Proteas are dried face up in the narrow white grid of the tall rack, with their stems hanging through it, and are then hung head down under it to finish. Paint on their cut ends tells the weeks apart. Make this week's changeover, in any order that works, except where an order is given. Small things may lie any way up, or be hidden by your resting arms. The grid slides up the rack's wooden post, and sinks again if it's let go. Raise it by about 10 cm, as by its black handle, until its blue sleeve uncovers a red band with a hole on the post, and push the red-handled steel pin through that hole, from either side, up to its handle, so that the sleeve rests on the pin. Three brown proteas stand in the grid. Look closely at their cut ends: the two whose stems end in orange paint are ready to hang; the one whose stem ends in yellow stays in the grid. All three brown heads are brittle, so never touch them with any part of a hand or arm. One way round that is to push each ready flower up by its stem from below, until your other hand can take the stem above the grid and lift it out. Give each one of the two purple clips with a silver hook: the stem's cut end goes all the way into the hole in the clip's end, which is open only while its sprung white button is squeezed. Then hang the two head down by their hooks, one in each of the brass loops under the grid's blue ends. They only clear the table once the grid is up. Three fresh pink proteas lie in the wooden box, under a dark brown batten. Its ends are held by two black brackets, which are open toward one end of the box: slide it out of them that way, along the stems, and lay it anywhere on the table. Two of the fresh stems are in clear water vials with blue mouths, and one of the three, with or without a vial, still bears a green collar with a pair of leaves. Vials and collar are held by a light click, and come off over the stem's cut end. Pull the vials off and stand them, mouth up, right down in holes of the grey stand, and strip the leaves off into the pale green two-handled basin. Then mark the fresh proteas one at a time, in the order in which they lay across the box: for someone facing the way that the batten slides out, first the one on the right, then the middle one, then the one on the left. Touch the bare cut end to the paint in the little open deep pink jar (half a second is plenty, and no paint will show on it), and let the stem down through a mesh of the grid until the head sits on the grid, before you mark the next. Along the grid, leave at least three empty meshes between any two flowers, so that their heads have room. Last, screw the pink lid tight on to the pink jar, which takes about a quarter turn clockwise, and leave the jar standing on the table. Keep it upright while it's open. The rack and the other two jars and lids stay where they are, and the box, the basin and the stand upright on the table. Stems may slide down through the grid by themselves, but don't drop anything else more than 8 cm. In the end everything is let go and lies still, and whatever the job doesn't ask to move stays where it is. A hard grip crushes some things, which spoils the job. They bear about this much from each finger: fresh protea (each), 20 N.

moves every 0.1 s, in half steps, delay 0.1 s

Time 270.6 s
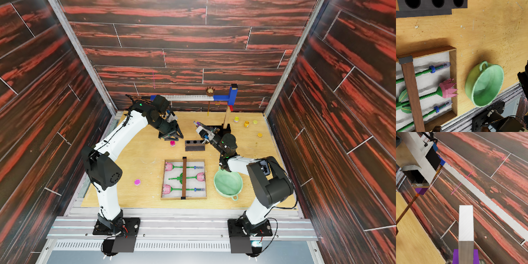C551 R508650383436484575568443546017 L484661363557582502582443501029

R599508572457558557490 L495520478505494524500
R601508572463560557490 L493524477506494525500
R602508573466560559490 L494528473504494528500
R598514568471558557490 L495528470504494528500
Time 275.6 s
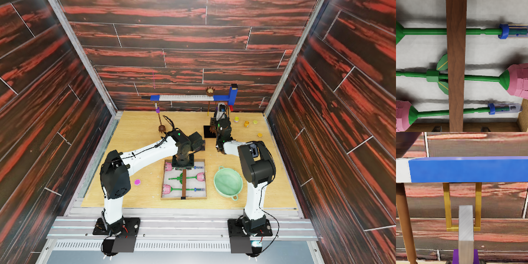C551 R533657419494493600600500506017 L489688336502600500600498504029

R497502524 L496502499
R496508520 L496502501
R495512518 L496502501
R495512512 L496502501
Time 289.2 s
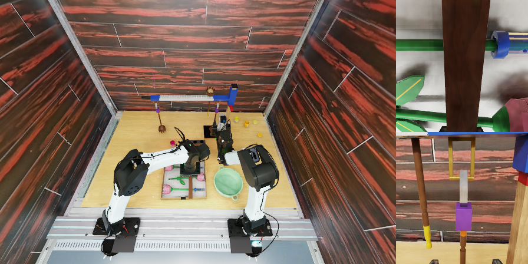C551 R534664406493493599600501507039 L496707336500600500600500505020

hold
R501498502 L498484501
L498470501
L498440501
L498410501
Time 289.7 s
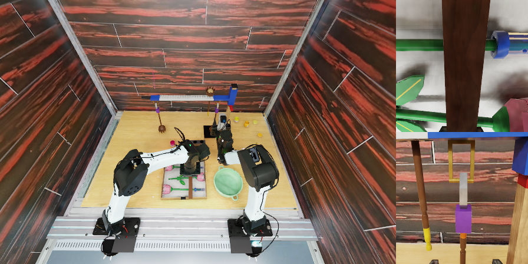C551 R534664406493492599600501507039 L496706336499600500600501505020

L492398509
L480404510
R495508491494498495488 L451430519499496502490
R488514483491494492488 L433452533497494503490
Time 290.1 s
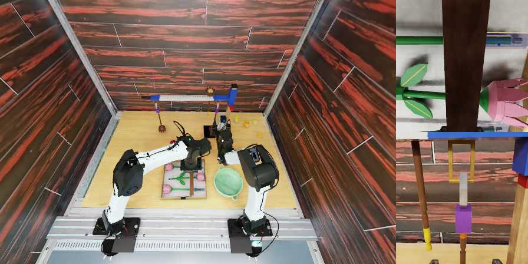C551 R534664406493492599600501507035 L496696338501600501600499505020

R470534457480486481493 L423464542499494502490
R452560431467476473500 L424472540
R431590412453468462500 L419472535499498502490
R417606406447460456500 L416470538500498500490
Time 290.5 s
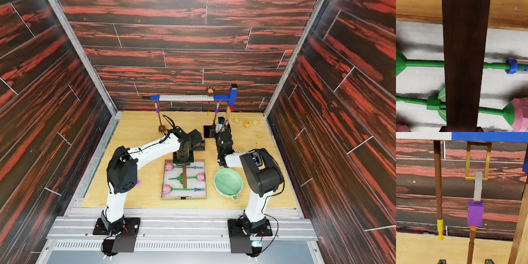C551 R528664398485500599599493515028 L485694346499600500599501510020

R410620404442458449500 L408468541500498500490
R411630400439456445500 L405468537500498500490
R422628401442458447500 L423470528
R434624401445458450500 L438474515500502500490
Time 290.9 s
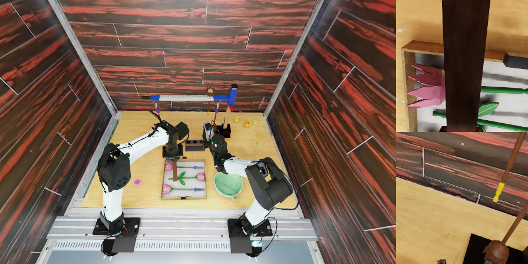C551 R513674385468525591590478538028 L470692354499600500599501515020

R453604414451466456500 L454478508
R465586425460470464500 L461480503
R476562441468476472500 L454482506501500498490
R482548449475480478500 L447484510
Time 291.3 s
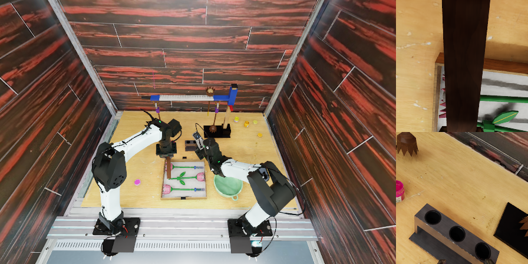C551 R505684374461547579578471556028 L464693355498600499599502515020

R477546438472476475500 L441488512503498497490
R470548421468472472500 L444490515503498497490
R462554390462462464500 L429508513503498497490
R466560368456454457500 L413522516503496497490
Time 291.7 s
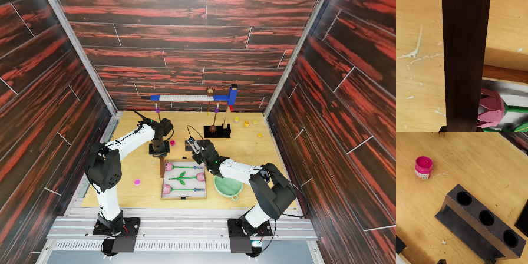C551 R500688365458559569567469568028 L453695357498600499598502519020

R478562352450450453500 L414538514505496496490
R490562344449448451500 L427544516507498496490
R505556339446448447500 L463544516509504495490
R515550338446448447500 L487540519511506495490
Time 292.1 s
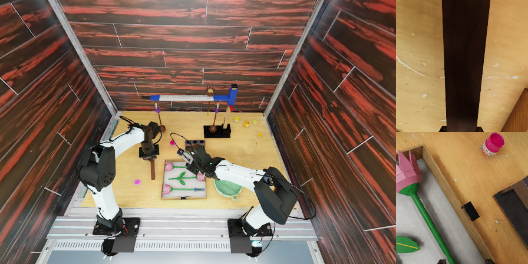C551 R493692345457578546541472587028 L439705356497600496597503523020

R522538353446448447500 L502536520511506495490
R528530366446450447500 L504538520509504495490
R531528390451454450500 L503534518505502496490
R536534405454460451500 L502532514
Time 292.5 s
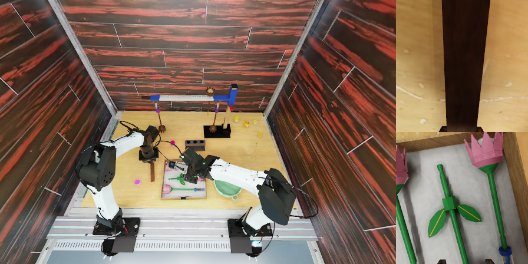C551 R490690330464591522513481597028 L439711357499600501598501521020

R541538421459470456500 L501522510
R538532434464476465500 L500512506
R534528448471486473500 L499504504
R531526459477490480500 L499504502
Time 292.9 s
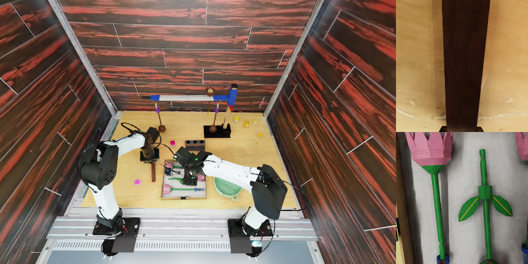C551 R492691324474596509499491600028 L439713358499600502598500521020

R527526467480494483500
R524526470481496485500
R520524471483498486500
R519524473484498488500
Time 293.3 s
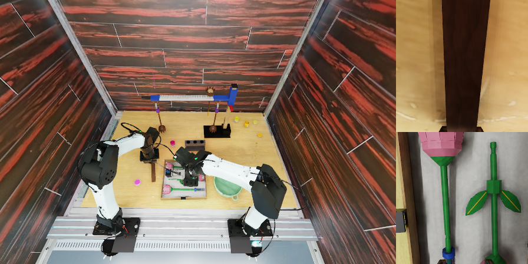C551 R493692323476597507498492600028 L439714358499600501598500521020

R519524473484498488500
R520524475484498488500
R517524474484498488500
R517524474484498488500
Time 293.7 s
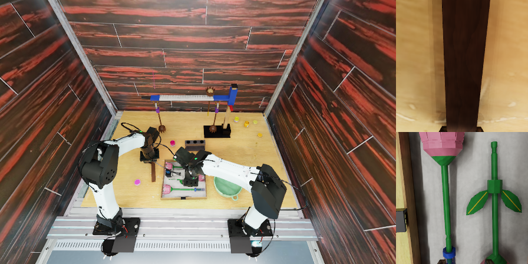C551 R493692323476597507497492600028 L439714358500600500598500521020

R520524475484498488500
R518524476484498488500
R517524474484498488500
R520524475484498488500
R520524475484498488500
R518524476484498488500
R520524475484500488500
R520524475484500488500
R520524475484500488500
R520524475484500488500
R518524476484500488500
R516522478486500490500
R514514483489500491500
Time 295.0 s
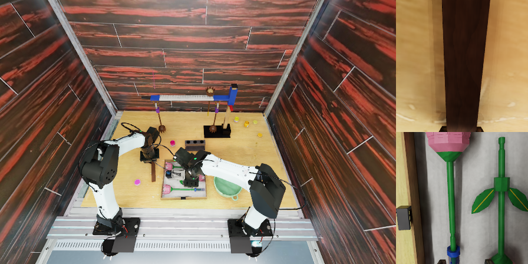C551 R494693321479598503497496600028 L439714358500600500598500521020

R510510486492500494500
R509508489494500495500
R508508491494500495500
R508508491494500495500
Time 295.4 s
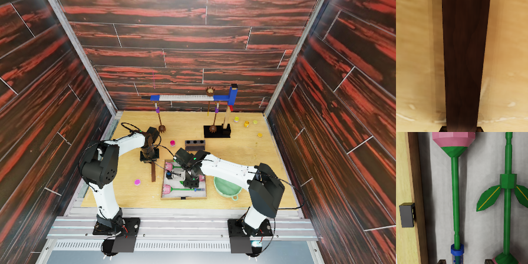C551 R494694320479598502497497600028 L439714358500600500598500521020

R495516489494500495500 L500498500500500500514
R482524489494500495500
R459538488494498495500 L500500500500500500520
R438548490 L500500500500500500508
R448536495
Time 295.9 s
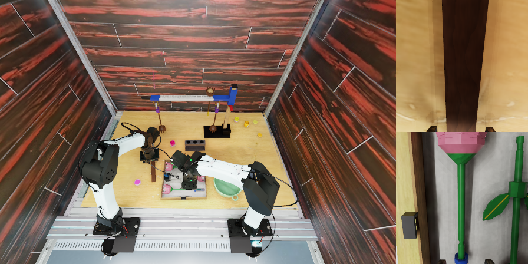C551 R490698319482598500494499600028 L439714358500600500598500521039

R451536498
R454538501
R459546502 L499494498
R470554499 L499488498
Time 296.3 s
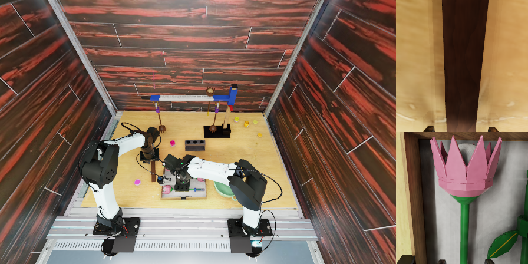C551 R482704318481598499494500600028 L439714358500600500598500521039

R484544501 L500466500
R492534502 L500450500
R500530500 L500444500
R505526496 L499446496
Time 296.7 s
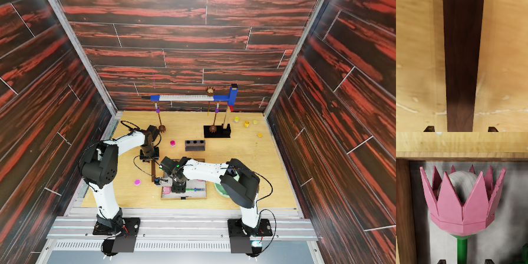C551 R479708319479598500494499600028 L439710359499600500598501521039

R511524495 L498450492
R512524492498502494500 L498454492
R514522491498502494500 L498458494
R514522491498502492500 L499462496
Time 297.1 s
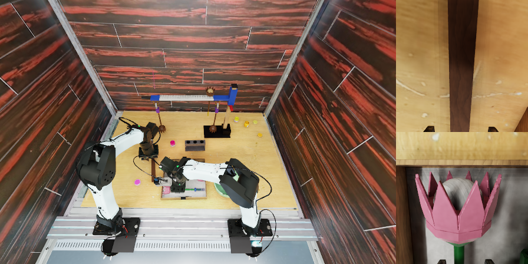C551 R478708319478598500495498600028 L439705359499600499598501521039

R515520493498502492500 L499468496
R515518493498502494500 L499468496
R513518494498502494500 L499466498
R515518493498502494500 L500466500
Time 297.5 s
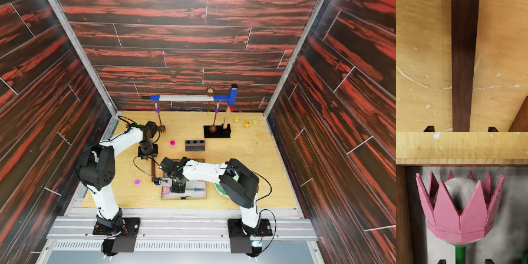C551 R478709319478598500495498600028 L439703358499600498598502521039

R513518494498502492500 L500470500506500498500
R515518493498502492500 L499476498
R515518493498502492500 L499480498
R515518493498502492500 L500482500
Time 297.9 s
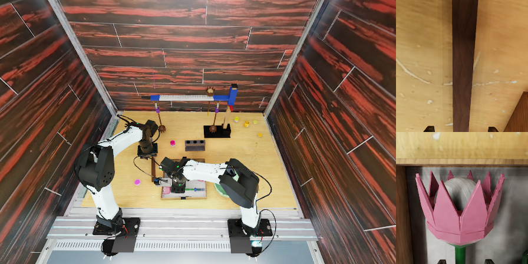C551 R478709319478598500495498600028 L439701358499600498598501521039

R515518493498502492500 L501482502
R515518493498502492500 L501482502
R513518494498500494500 L501482502
R513514494 L501482502
R508508498 L501482502
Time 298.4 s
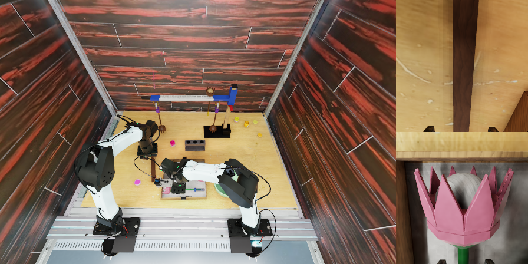C551 R480711318480598499495500600028 L439701358499600498598501521039

L501484502
L500488500
L500496500
hold
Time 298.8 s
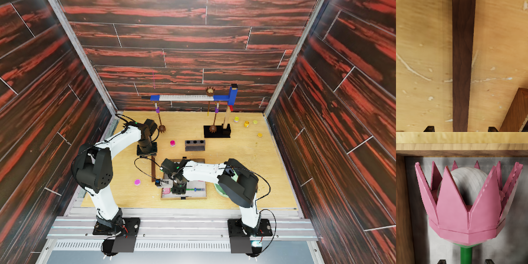C551 R480711318481598499495500600028 L439698358500600501598500521039

hold
hold
R500500500500500500479
R500500500500500500479
R500500500500500500490
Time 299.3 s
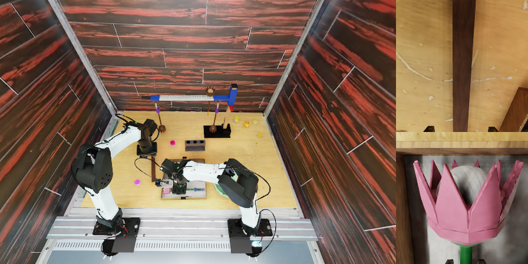C551 R480711318481598499495500600008 L439698358500600501598500521039

hold
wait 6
R500484500 L504502501505502494500
R500470500 L509502501512504490500
R500440500 L518502503524512476500
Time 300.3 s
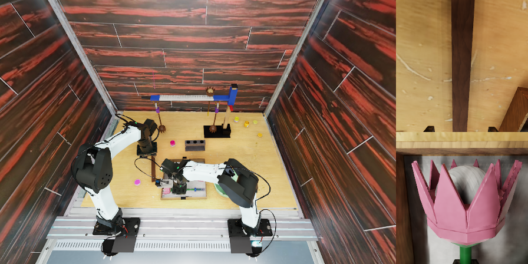C551 R480711318481598499495500600008 L440699359501600502598498520039

R499410502 L526498504538516466500
R497382511502504508500 L537490518550522458500
R500364519506506513500 L547484536557528453500
R508356541513514528500 L555480550563532454500
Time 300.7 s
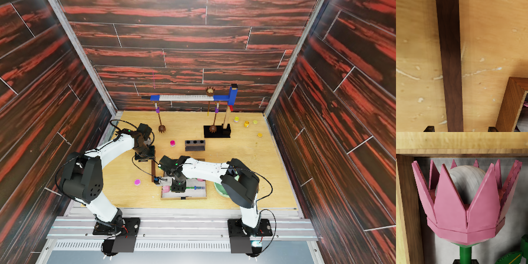C551 R479701318481598499495500600008 L441699356518597517597480511039

R515356564519520540500 L559476555568536454500
R522366585525528553500 L561470557570538456500
R517376595527530561500 L562460560573538457500
R506392594529530567500 L564452564576540460500
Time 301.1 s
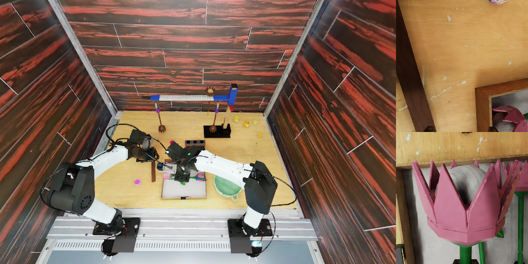C551 R484683330464592513509489599008 L447699360540584536591461489039

R493396600530530572500 L565448562578540461500
R488398604534528575500 L564444560581542465500
R485392607537528579500 L564442558584542468500
R481390602538526576500 L564448553585544470500
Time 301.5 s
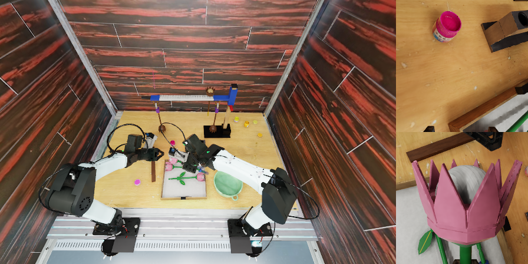C551 R488677343445578531530483594008 L455696367560562551580455461039

R481390594539522572500 L567454547584544474500
R481392583537518566500 L565456541585542476500
R483392574535516560500 L564452537589542477500
R488392571535516558500 L562454531590542481500
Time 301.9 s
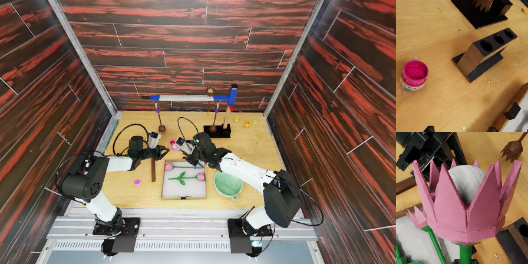C551 R488673355434559546545482587008 L463696374575538555567463435039

R490392570537516558500 L560456526589540483500
R493402561533514553500 L554456519581534486500
R495410552531512545500 L551450518578532487500
R495416552528512544500 L544450507566526490500
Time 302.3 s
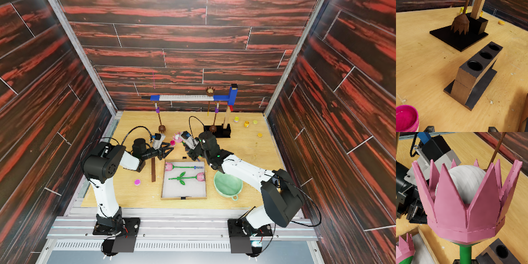C551 R488667363429541557556482581008 L468696379584518552554482418039

R499420557529514546500 L535458500552520492500
R506418574533520553500 L526468490536514495500
R512408586537524560500 L521478487524512497500
R515396591541528565500 L517486488516508497500
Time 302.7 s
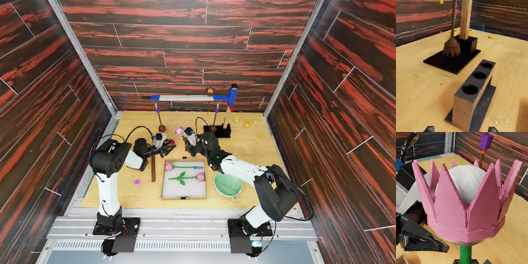C551 R487665371428526565564487576008 L471692381587507549549495413039

R522382592544530568500 L515492489512508498500
R523380577543526564500 L514496490510506499500
R524382564541524559500 L514496490510506497500
R520398546537518547500 L514498490510506497500
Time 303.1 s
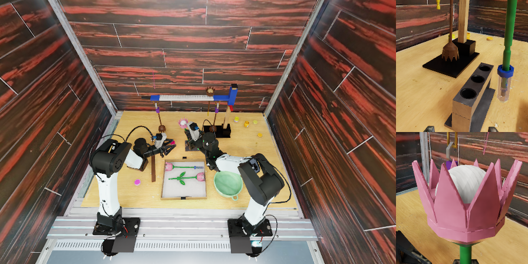C551 R489663383434505575575495566008 L471692381587506548548497413039

R516416533535514539500 L514498490508506498500
R517432522528510531500 L514498490508506498500
R515444516524508524500 L514496490508506498500
R516442510521506521500 L514498490508506498500
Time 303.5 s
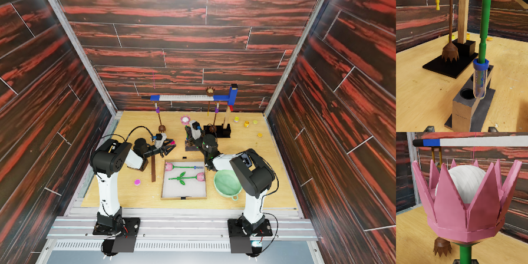C551 R489662386437493578578499563008 L471692381588506548548497412039

R515442508520506517500 L514498490508506498500
R515446508517504514500 L514498490506506498500
R515450508514504512500 L514498490506506498500
R514452506514504512500 L514498490506504498500
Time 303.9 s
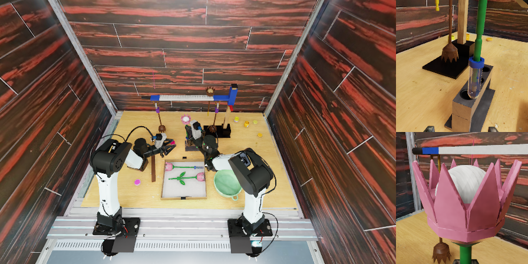C551 R489661386438490578578499562008 L471691381588506548548498412039

R514452506514504512500 L514498490506504498500
R512454507514504512500 L514498490506504498500
R512454507514504510500 L512498490506504498500
R512456507514504510500 L512498490506504498500
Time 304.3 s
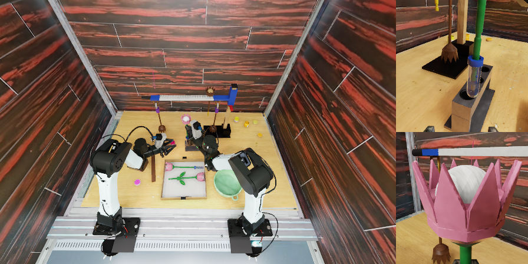C551 R489660386438490578578499562008 L472691380588505547548498412039

R512456507512504511500 L510500491506504498500
R512456507512504511500 L508502491
R512456507512504511500 L508502493
R512456507512504511500 L508504491
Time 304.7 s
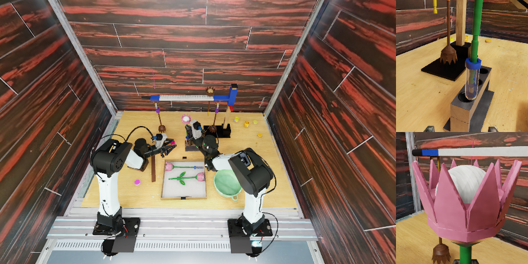C551 R489660386438490578578499562008 L472691380588505547547499412039

R512456507514504510500 L508502491
R512458507512504511500 L508502491
R510464505511504507500 L508504491
R505470503508502506500 L508504491
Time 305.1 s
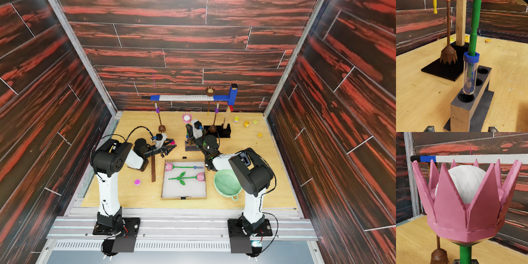C551 R490658387439486578579499561008 L472691380588505547547499412039

R505472503508502506500 L508504491
R505472503508502506500 L508504491
R503472503508502506500 L508504491
R503474503506502505500 L506502494
